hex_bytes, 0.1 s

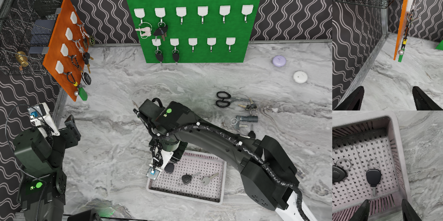R -94 795 243, -22 97 -13, -88 -15 45, 44. L -383 644 309, -23 43 87, 97 -2 26, 67. Camera 868, -10 89 45, 99 11 0

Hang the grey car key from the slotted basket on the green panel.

8017FD7FA80080080086D8017FC80180080080040E
